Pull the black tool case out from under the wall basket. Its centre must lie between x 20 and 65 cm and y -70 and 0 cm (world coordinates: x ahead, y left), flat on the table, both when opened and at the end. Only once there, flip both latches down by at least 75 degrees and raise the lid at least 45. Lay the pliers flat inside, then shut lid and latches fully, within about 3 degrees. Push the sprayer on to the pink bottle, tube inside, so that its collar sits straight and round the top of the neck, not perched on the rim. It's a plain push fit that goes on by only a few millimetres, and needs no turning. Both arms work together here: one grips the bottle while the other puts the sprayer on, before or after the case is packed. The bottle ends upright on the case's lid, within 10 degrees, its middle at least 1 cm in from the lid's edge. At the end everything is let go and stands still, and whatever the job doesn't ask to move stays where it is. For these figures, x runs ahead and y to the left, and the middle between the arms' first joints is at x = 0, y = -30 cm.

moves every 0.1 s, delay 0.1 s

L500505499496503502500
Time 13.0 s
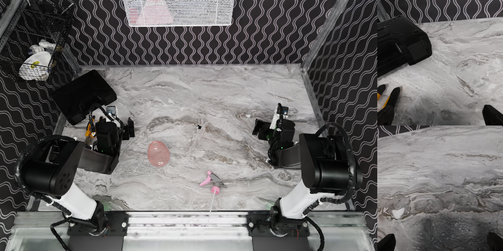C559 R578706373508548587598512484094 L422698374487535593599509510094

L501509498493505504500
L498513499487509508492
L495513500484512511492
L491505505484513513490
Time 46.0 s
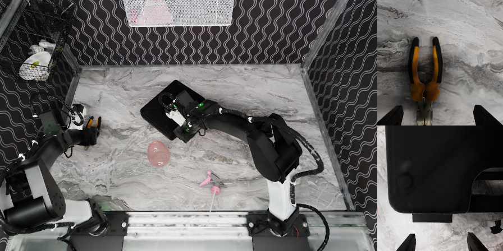C559 R491703358472593524565500576052 L394698359505578563600498494075

R500502498 L496493497502504500500
L499494498502505500500
L500494498502505500500
L500493499502505500500
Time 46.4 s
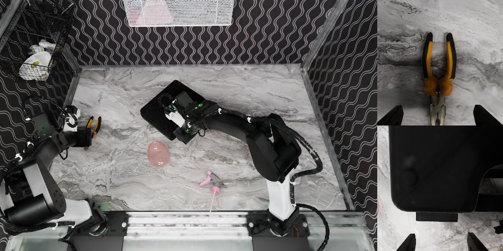C559 R491704357472593523564500577052 L391699358503578563600498497075

L500492499502505500500
L499493499502504500500
L502491500503505500500
L504490502503506500500
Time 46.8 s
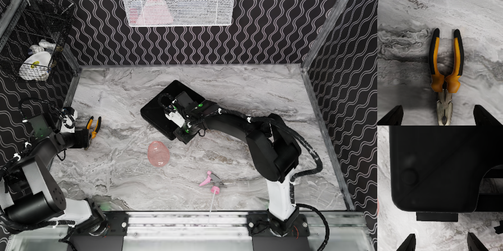C559 R491704357472593523564500577052 L388700356502578562600498499075

L507490502503507500500
L507490503503507500500
L507489503503506500500
L507490502503506500500
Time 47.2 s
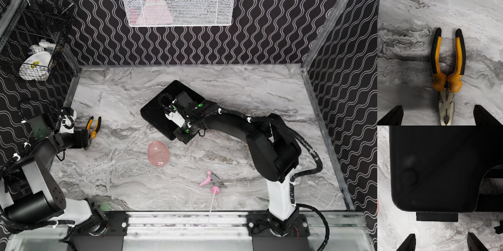C559 R491704357472593523564500577052 L388700357503578562600498498075

L506490502503505500500
L505490502502504500500
L503491501
L501493501
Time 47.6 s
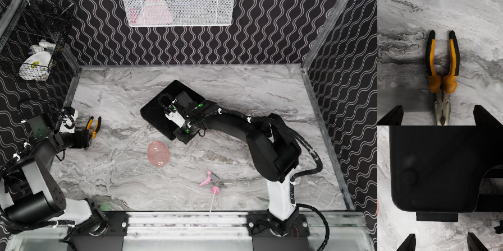C559 R491704357472593523564500577052 L390698357506577564600497494075

L501497500
hold
hold
hold
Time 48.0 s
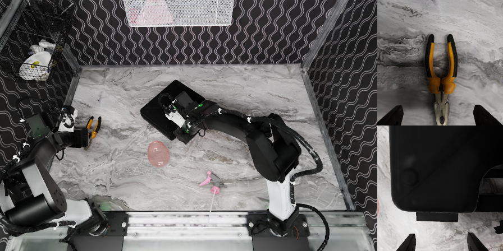C559 R491704357472593523564500577052 L390697357506577564600497493075

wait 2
R499499501
R498499502500501500500
R495499504500502499500
R492501505
R490504505499502498495
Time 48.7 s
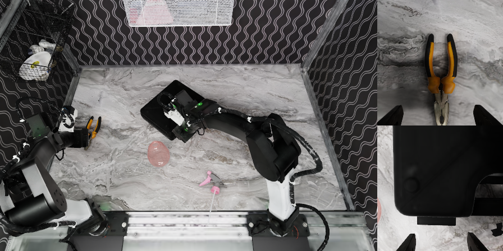C559 R488702360470592525564500577052 L390697357506577564600497493075

R489506503498503498495
R494507500497503498500
R496506499498502499500
R499505498499501499476
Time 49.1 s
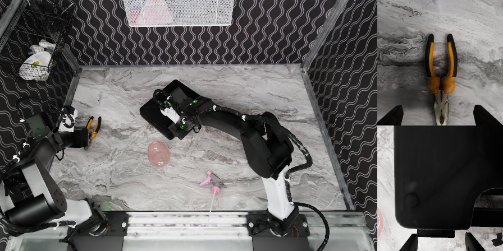C559 R486702361471593524565500576048 L390697357506577564600497493075

R499504498499501499476
R499504498499501499477
R499504498499501499477
R499504498499501499477
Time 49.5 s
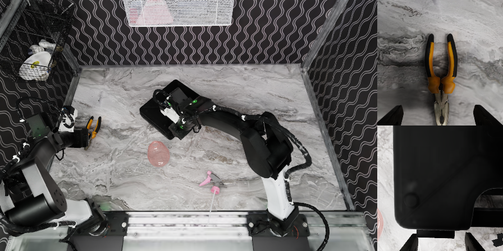C559 R486702361472593524565500576048 L390697357506577564600497493075

R500504498
R500504498
R497501502503500503490
R492498506506500507490
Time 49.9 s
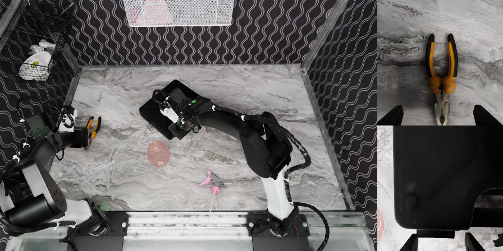C559 R485702361472593525566500575048 L390697357506577564600498494075

R492496507510500512490
R492493508514499516490
R494491506516499518483
R498489506517500518491
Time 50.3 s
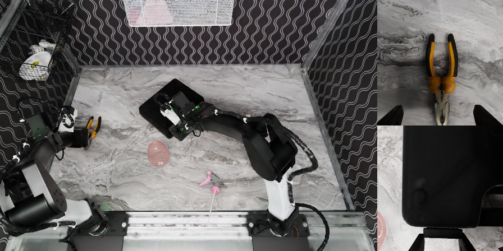C559 R484703361464588530566501575035 L390697357506577564600498494075

R498486507519499519491
R499484507519499521490
R499482506520499522490
R500480505521499522490
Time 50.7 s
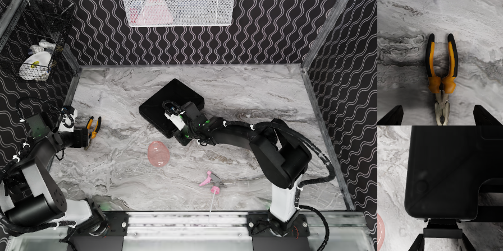C559 R485704360450574544566500575035 L390697357506577564600498494075

R500478504521499523490
R501476503521499523490
R502474502521499523490
R502472501522499524490
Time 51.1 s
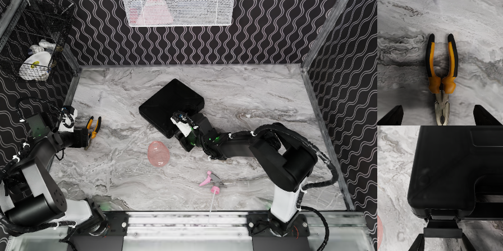C559 R485705359440559553566500575035 L390697357506577564600498494075

R505484499519499522490
R507496499517499520490
R508499499513499516490
R507497499508500511490
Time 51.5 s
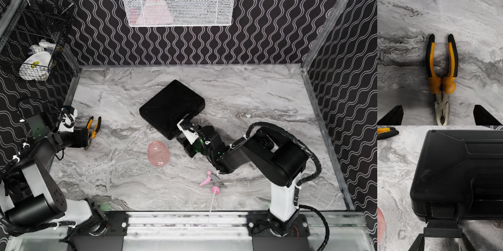C559 R487706357430537561565499576035 L390697357506577564600498494075

R506496499504500506490
R506496499501500503515
R506496499500500502515
R506496499500500502511
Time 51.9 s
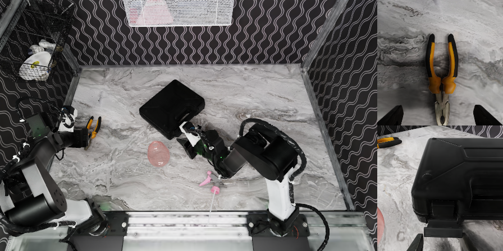C559 R487706357429534561565500576047 L390697357506577564600498494075

R506496500
R505494501
R502492502502500502500
R497473504501500500500
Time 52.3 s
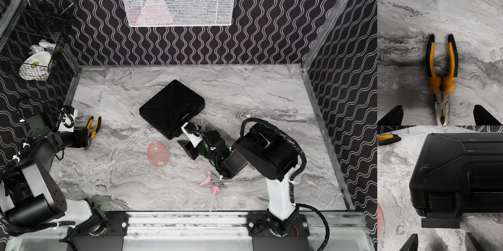C559 R489707357429535561565501576048 L390697357506577564600498494075

R494455506499500497500
R491460508499500497468
R489475510499500498468
R495506505497500496482
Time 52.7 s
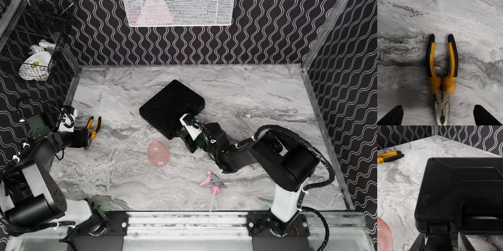C559 R486691360428529563565500576017 L390697357506577564600498494075

R499523500496500495500
R500526499497500496500
R500525499498500497500
R500520499
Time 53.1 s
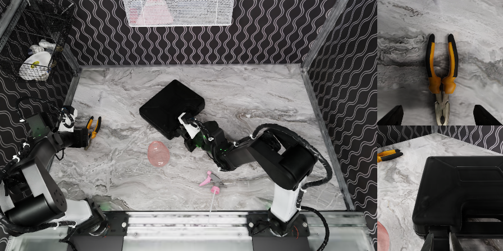C559 R486698360429534561565501576016 L390697357506577564600498494075

R501517498
R502514498500500498500
R502513498
R502513498
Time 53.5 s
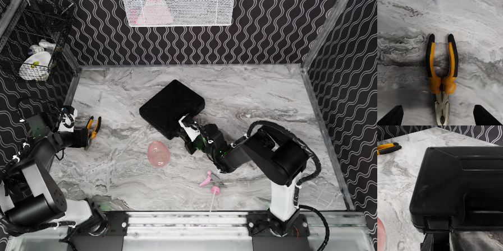C559 R486701359429535561565501576016 L390697357506577564600498494075

R502515497499500497500
R503518496498500497500
R503518496497500496500
R503518496497500496500
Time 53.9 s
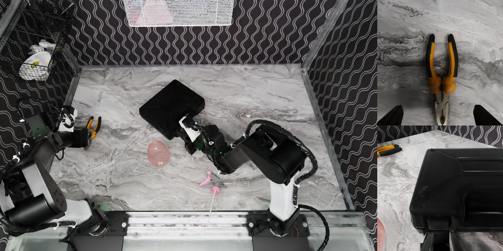C559 R486701359428532562565500576016 L390697357506577564600498494075

R503519496496500495500
R503519496496500495500
R503518496496500495500
R503519495496500495500
R503518496496500495500
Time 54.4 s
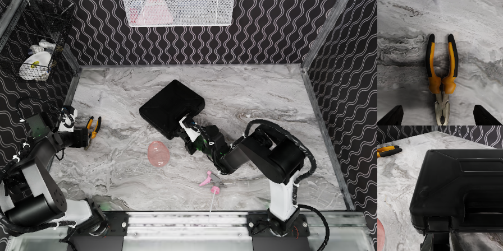C559 R486701360428532562565500576016 L390697357506577564600498494075

R503517496496500495500
R504514497497500496500
R503509498498500497500
R501503499
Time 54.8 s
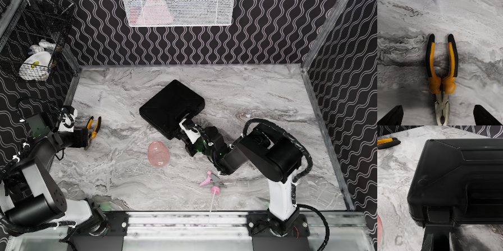C559 R487705359429537561565501576016 L390697357506577564600498494075

hold
R499496501
R499495502
R499495501
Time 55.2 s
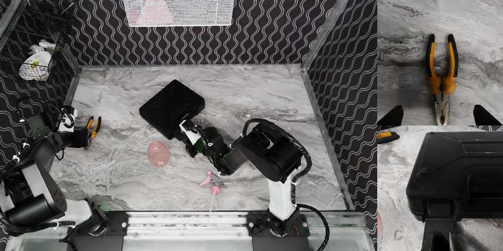C559 R487707358430538560565501576016 L390697357506577564600498494075

R499495501
R499496501
R499496501
R499496501
R499496501
R499496501
R499496501
R499496501
R499496501
R499496501
R499496501
R499496501
R499496501
R501494500
R502491499
R503486498
R504480497
R503472497
R503470497
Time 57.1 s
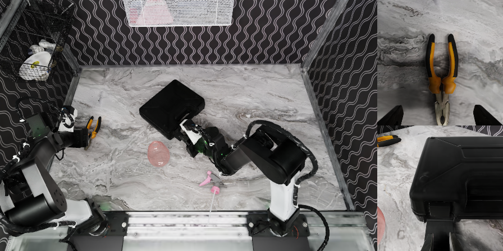C559 R488702357429536561565500576016 L390697357506577564600498494075

R505488495495501495500
R508507494490501490500
R511519492485501484500
R513520492482501481500
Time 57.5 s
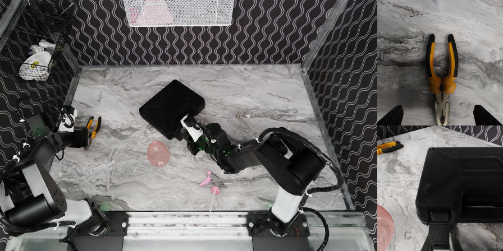C559 R490699356431541559565501576016 L390697357506577564600498494075

R512506495483500481500
R511498498484499482500
R516497502484498481509
R524500506483498481509
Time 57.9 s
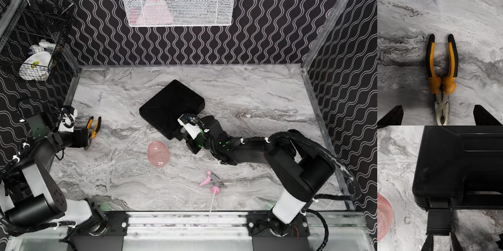C559 R491699357439560552565501576019 L390697357506577564600498494075

R533504512482498480513
R537505515481498480508
R527508506484497485505
R528515504482497484508
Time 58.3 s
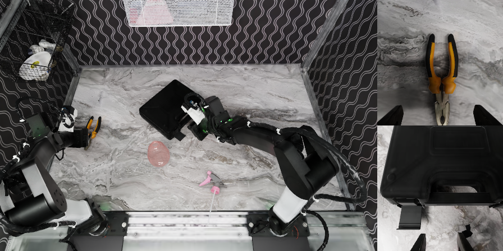C559 R501694367451573547567498574032 L390697357506577564600498494075

R532519503480497483508
R524514502483497487500
R528509508484498487508
R530508507482497485508
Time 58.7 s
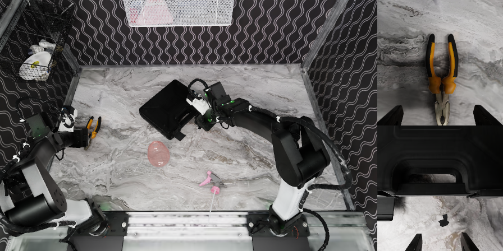C559 R509697371461584537567499574043 L390697357506577564600498494075

R522508505484497488505
R521508509486499490505
R519509508487499491505
R514507511489500492500
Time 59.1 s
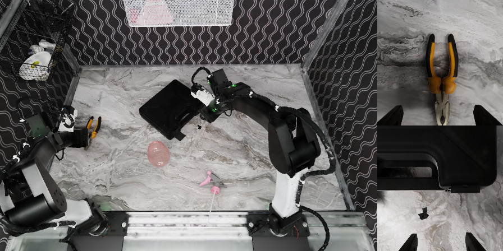C559 R514696378468590529566499575051 L390697357506577564600498494075

R508509512492500495500
R505511508494500496500
R501511507495500497500
R500510507496501498500
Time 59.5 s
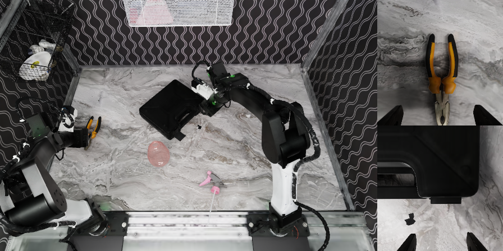C559 R514698384470592527567499575051 L390697357506577564600498494075

R500510505496501498500
R500511502496500498500
R499512501496500498500
R498512500495500498500
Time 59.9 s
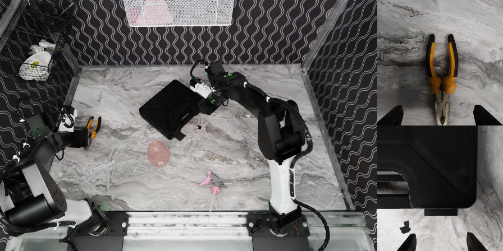C559 R513700386471592527567499575051 L390697357506577564600498494075

R497512500496500498500
R498510500496500498500
R500508498496501498500
R500506498496500499500
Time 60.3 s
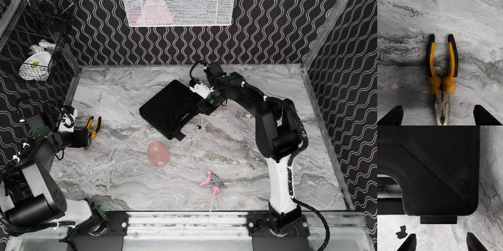C559 R513702388471592526567499574051 L390697357506577564600498494075

R500505497496500499500
R500505496496500499500
R500506496496500499500
R501506495496500499500
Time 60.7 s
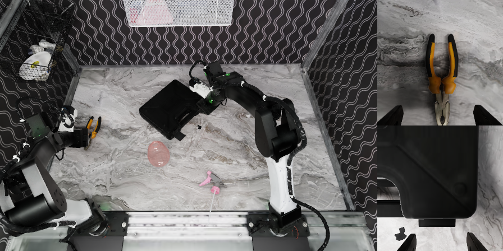C559 R513702388472592526567500574051 L390697357506577564600498494075

R501504496497500499500
R500501497
hold
hold
